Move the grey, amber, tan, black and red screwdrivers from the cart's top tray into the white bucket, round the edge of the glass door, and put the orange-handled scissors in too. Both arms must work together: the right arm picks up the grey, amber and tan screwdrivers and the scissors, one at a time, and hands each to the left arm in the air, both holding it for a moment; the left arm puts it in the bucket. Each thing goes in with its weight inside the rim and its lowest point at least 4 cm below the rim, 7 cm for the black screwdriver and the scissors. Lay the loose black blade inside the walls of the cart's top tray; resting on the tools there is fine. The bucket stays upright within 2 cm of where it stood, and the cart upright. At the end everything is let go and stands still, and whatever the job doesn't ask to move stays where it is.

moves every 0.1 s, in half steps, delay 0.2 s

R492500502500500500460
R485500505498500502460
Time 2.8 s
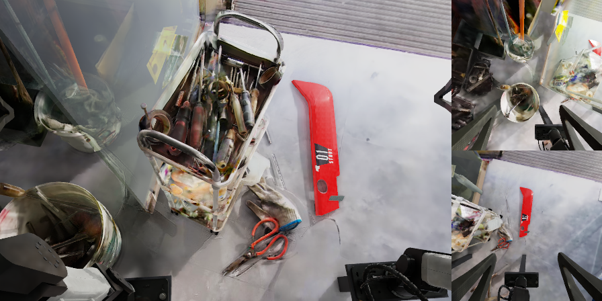C565 R607614327495588547600502506094 L406616315501589546600495507094

R459496511496498503460
R438494515497498505470
R410490521495498507479
R398484519496502509494
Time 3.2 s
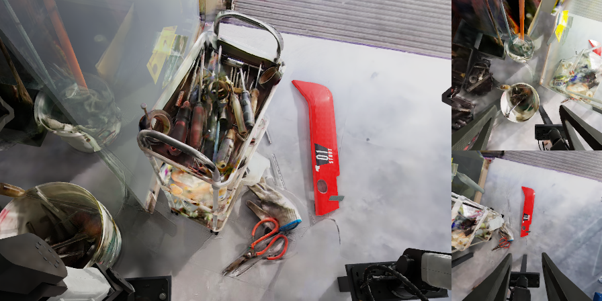C565 R601615329492589545599504510031 L406616315501589546600495507094

R386482520496506509500
R381488517493508508500
R380492513493512508500
R384494510495514507500
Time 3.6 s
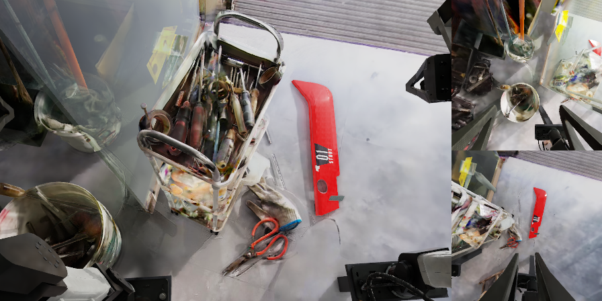C565 R581613333485589543598509517025 L406616315501589546600495507094

R385498508497516507500
R385498508497516507500
R383502508499516506500
R381504509501516506500
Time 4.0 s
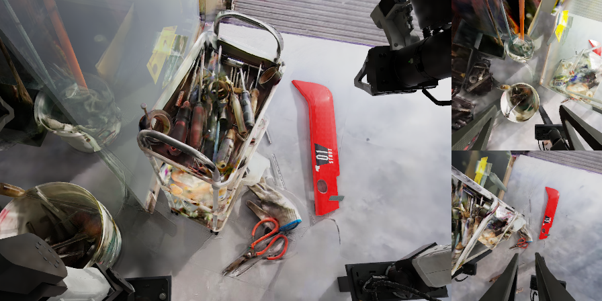C565 R559614334481590540598513517025 L406616315501589546600495507094

R382510504503516505500
R381510507506516507500
R384516510508516507500
R384520514510516508500
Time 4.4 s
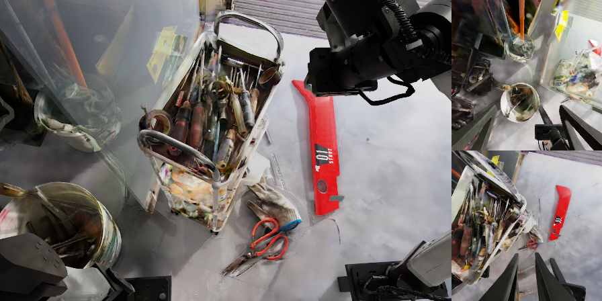C565 R538617333480590539598515516025 L406616315501589546600495507094

R399522515509516506500
R415522516509516506500
R440510517509514506500
R460504514509512506500
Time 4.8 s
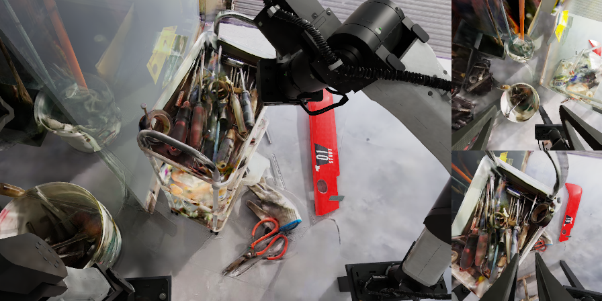C565 R521623333480590540598516513025 L406616315501589546600495507094

R478492513509510504500
R486488511509508504500
R490490510509506502500
R491494508506504501500
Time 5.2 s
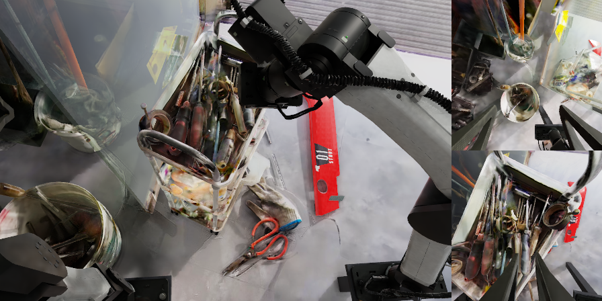C565 R518625334480589541598518510025 L406616315501589546600495507094

R491494508506504501500
R491494506506504501500
R491494506506502501500
R493496506
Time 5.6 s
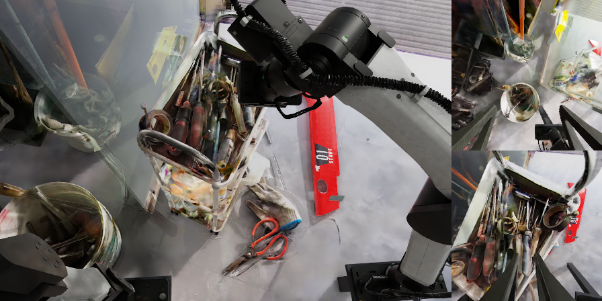C565 R517624335480588543598518509025 L406616315501589546600495507094

R497498505
R501498504
hold
hold
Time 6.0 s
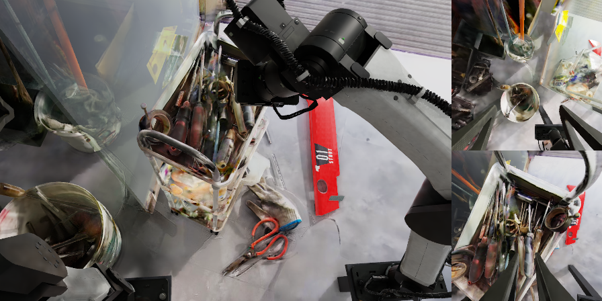C565 R516624335480587545598518508025 L406616315501589546600495507094

hold
R500508498498502498500 L505496493500498500460
R497516496495502497500 L512494487500496500460
R495532497492502493500 L528484468502492502465
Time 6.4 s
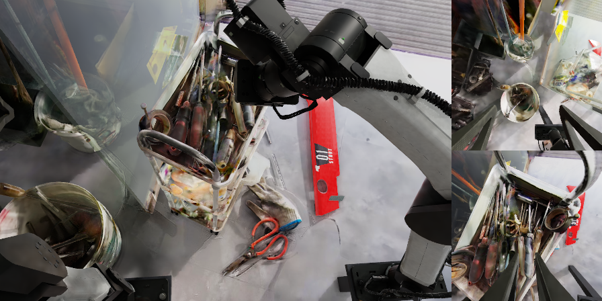C565 R516624335480587545598518508025 L406616315501589546600495507076

R495546495490502492500 L542476448505486503485
R498548492490502490500 L559464428509482506492
R500550492489502488500 L566456423512478508500
R502550491489500488500 L570464422511478506500
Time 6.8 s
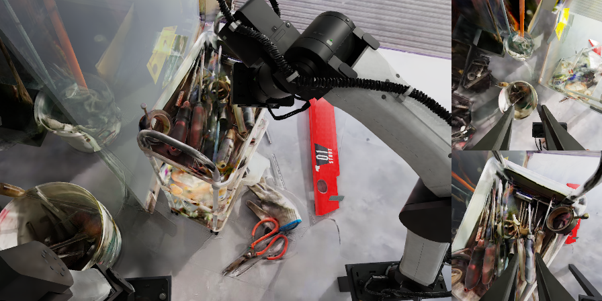C565 R515628336482589543598516507025 L410615310498588547599496512041

R504550491489500486500 L568476424509478502500
R506540491492500489500 L573490428508480500500
R506528491492500491500 L577494429508482500500
R506528491492500491500 L582496432508486500500
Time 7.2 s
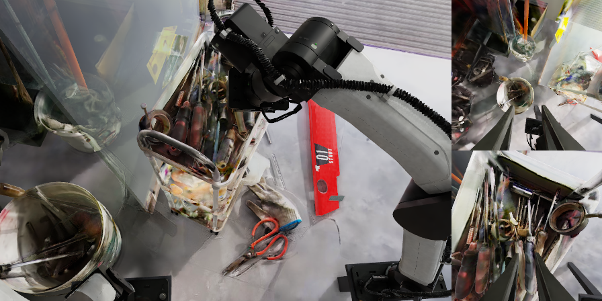C565 R515631336485590541599514506025 L420609299489584553598499522041

R506524491492500493500 L582496434510490500500
R506524491492498493500 L583502440510496498500
R506524489492498493500 L582508442510500498500
R506524489492498493484 L578512455509510496500
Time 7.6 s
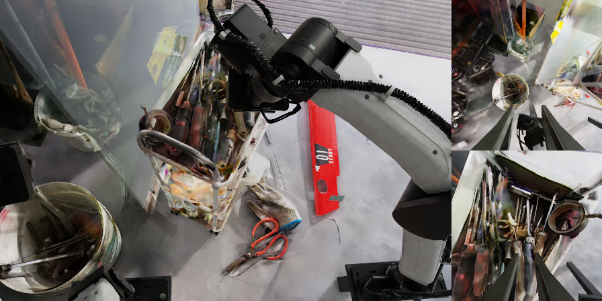C565 R515632336486590541599513505025 L434608290486580558597500523041

R502518489493498495484 L570514465509514494500
R500510492496498499490 L559514477507516492500
R500510492496498499490 L553514491505518493500
R500500492496498499490 L547510498507520494500
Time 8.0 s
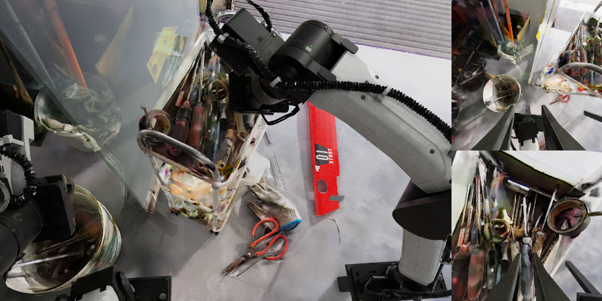C565 R516633336488591541599511505019 L448609284497577564600497508041

R502492489496498501490 L545504501511520496500
R503470485497498507490 L542500506515518495500
R505446483500500510490 L547496511517520494500
R512420469499502516490 L548496514517518494500
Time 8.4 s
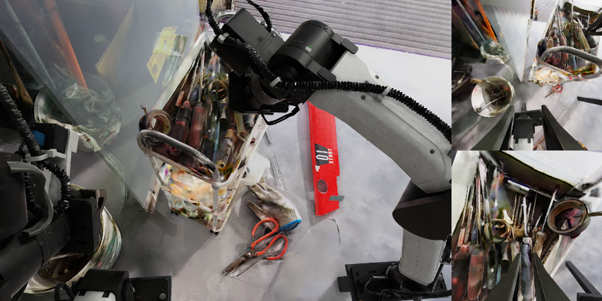C565 R516633336488591541599511505019 L458613283512578561599495488041

R520396457501504522490 L550494516519518494500
R541396430495512526490 L552494514519516492500
R558390408490518529490 L553494511520516490500
R578396384482526532490 L559492508520516490500
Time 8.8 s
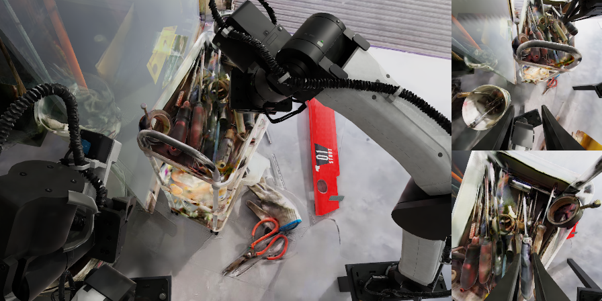C565 R516628332484591537599516503019 L469616282524577559595495468041

R591410371474532534490 L564494505520516488500
R585456370461538531490 L571494499522516487500
R568492375453542528490 L575498499522514487500
R534530389445540528490 L581500497522512487500
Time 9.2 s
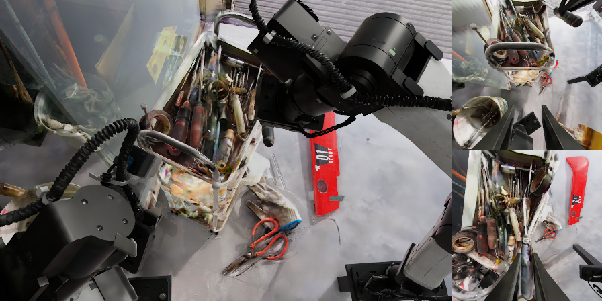C565 R527618315478593529596527488019 L480618280536574557587496450041

R509550396440540527490 L584500499520508488500
R484558405441538531490 L587504498520506490500
R465556411444538534490 L589506496522504489500
R462550416445538538490 L588510492522504489500
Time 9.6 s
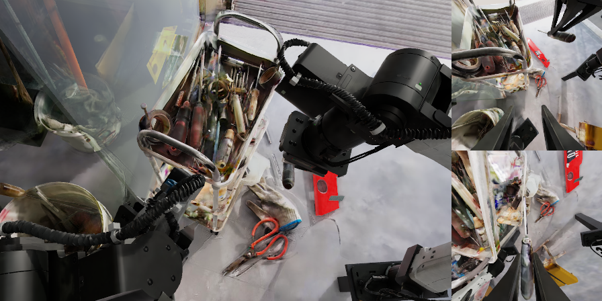C565 R533631298480598504590520461019 L493622276545570555578500438041

R458542419447536540490 L588512490522502489500
R461526431455532538490 L585516488522500489500
R463510438461528537490 L583520487522500489500
R464490456472520532490 L576524492520498488500
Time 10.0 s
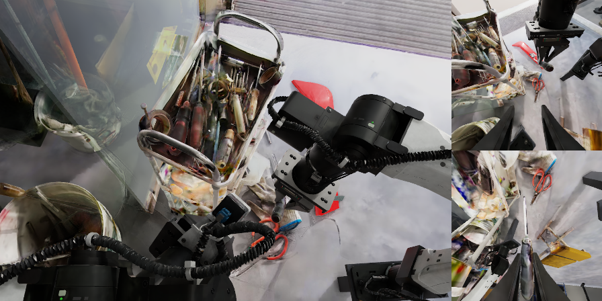C565 R532648286473594481579510440019 L506628272547567557573507432041

R471478469479516529490 L569524500520498488500
R476464483489510525490 L559516516515496485500
R483460487496506521490 L552514526513496485500
R488458490500502518490 L544510534512498487500
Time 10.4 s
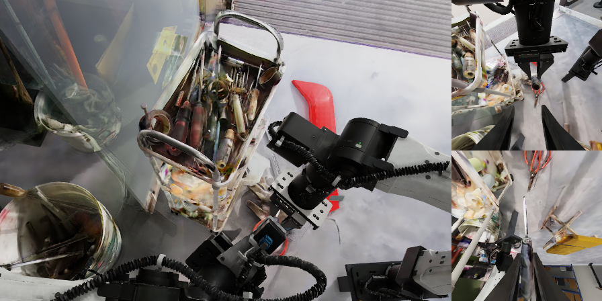C565 R529653281465589472572507431019 L517636270547564560571513431041

R492460491500500518490 L539508541510498490500
R494462491499500516490 L534504536508500490500
R494462493501500516490 L532504526505502493500
R497468495501500512490 L525500513503504493500
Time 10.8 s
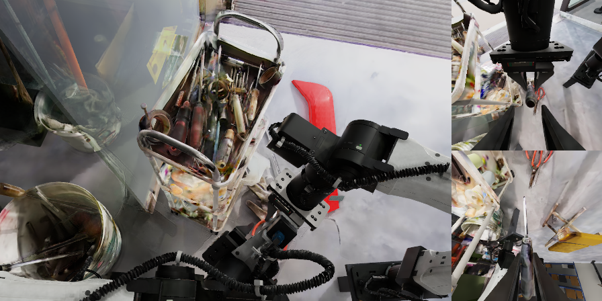C565 R528651280462588471572508431019 L521640275548561564573513433041

R498480498500500508490 L518496507503504495500
R496492501 L511496504
R496498503 L507496505
R499498504 L505498503
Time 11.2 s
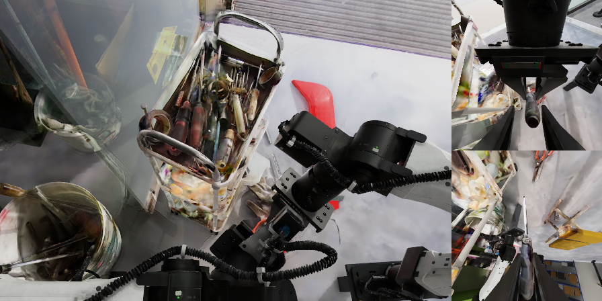C565 R527648279458586471571512431019 L524640276550559563572512432041

R499498504 L505498503
R499498504 L503498504
R498498502 L503496504
hold
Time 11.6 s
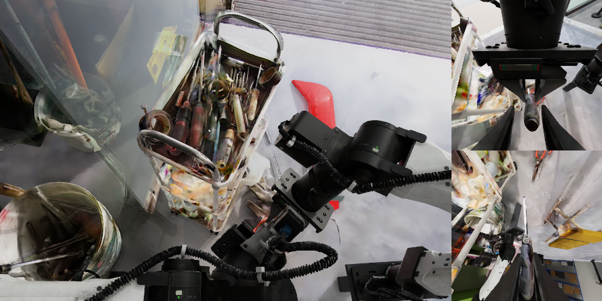C565 R527648279458586471571512431019 L524640276550559563572512432041

hold
hold
hold
hold
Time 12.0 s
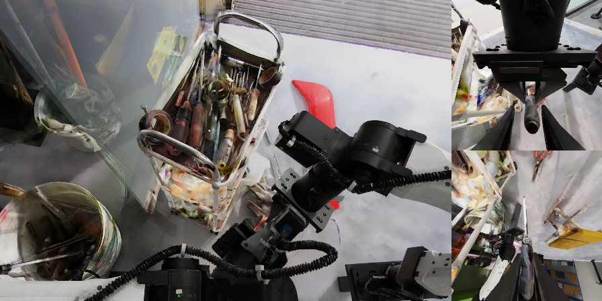C565 R527648279458586471571512431019 L525640277551558564572512432041

L500500500498500500468
L500500500498500500468
L498500500500498500484
L496498501500498500490
L496498501500498500490
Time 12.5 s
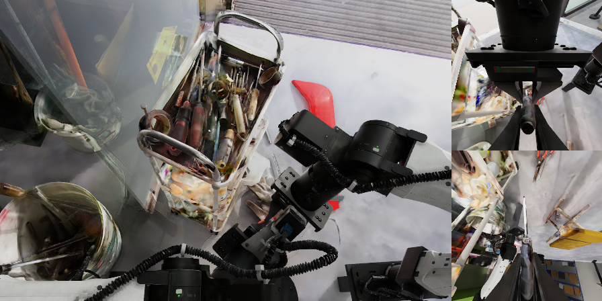C565 R527647279457586472571513431019 L525640276551559563571512431020

L496498501500498500490
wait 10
R500502500500500500521
R500502500500500500521
R500504500500500498515
R502506500 L506492501
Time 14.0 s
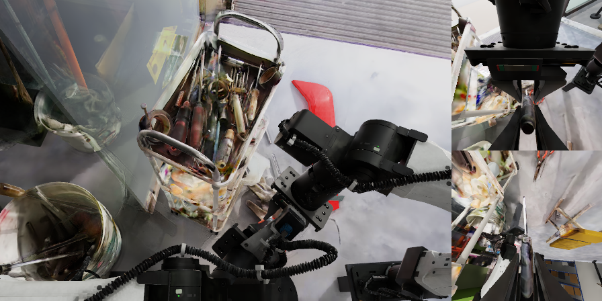C565 R527646280456586472571514431038 L524641276549560563572513432020

R504506499 L511490502503502495490
R502506500 L511490502503502495490
R502506500 L510490500503502495490
R504506499 L510490500501502494490
R507498503 L508492500
R511490504 L506494501
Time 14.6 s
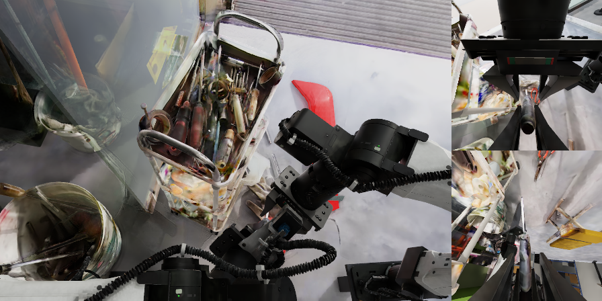C565 R527647280456586472571514431039 L524641277549560563572513432020

R519466514504498499500 L497494496497502496490
R526444525506496501500 L484494493493502497490
R521428551524488499500 L458494484481502496490
R514424567538478494500 L433496475471502496490
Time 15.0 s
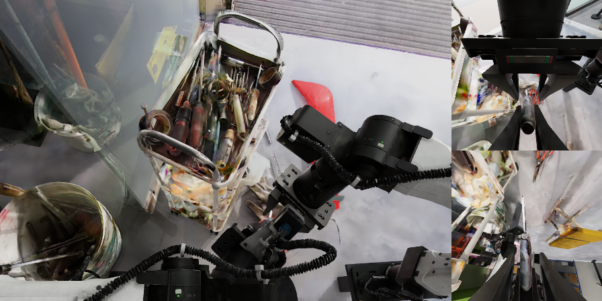C565 R528642281456586473571514431039 L524639277551558563572511432020

R505436581553468489483 L397506466454500497490
R502448589560464483483 L373518461443496500490
R502458596565462480490 L353532463435488503490
R501460600569462479500 L347540463432482508490
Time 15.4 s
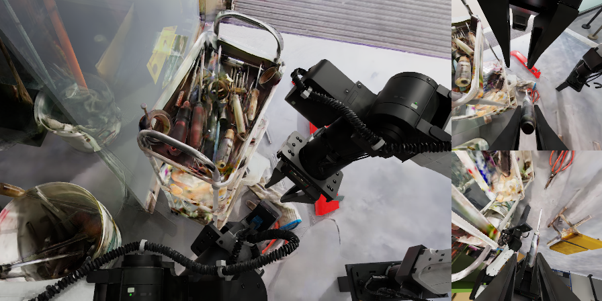C565 R525628292456589486578530444023 L513634275556560556573495432020

R496462607573462479500 L344548469435470512490
R490464610575460476500 L347552471435460514490
R481470616574460474500 L360558474442450516490
R474478620574460472500 L374560475444446518490
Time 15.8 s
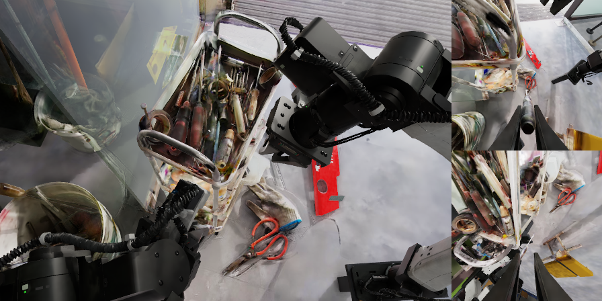C565 R521620306461592508587540471022 L489635276549571551584477450020

R467502623569462467500 L392558474450446515490
R457522626564462464500 L401552476453444512490
R456536613554468466500 L413546473459450511490
R458542603545474472500 L422546471461454508490
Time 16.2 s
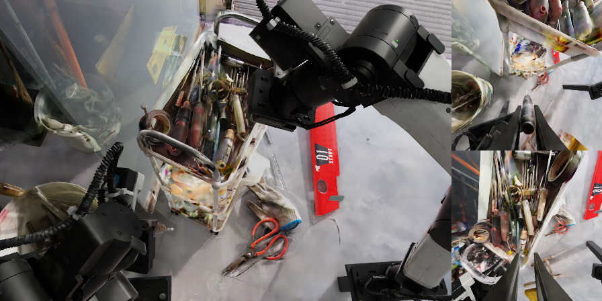C565 R515619322468591527594533501022 L468641279522583552597478494020

R468526580537482482500 L427546474460454506490
R473508567533488491500 L430548480458454505490
R480490549528494498500 L426554487455454499490
R484484540523498501500 L421558492454454495490
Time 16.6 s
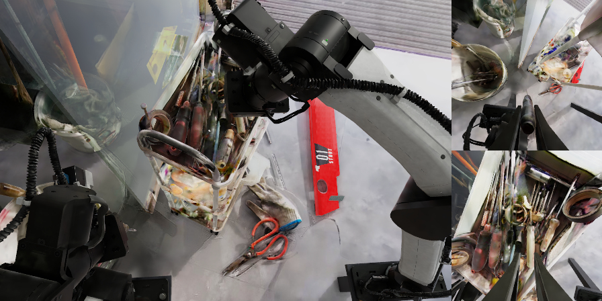C565 R511628331477591533597518516022 L451645279497588547593485534020

R487486535519500502500 L409562495459454490490
R487488533517502503500 L405560504467458487490
R488490531517502503500 L395558506476460485490
R488492529517504503500 L391558506482464483490
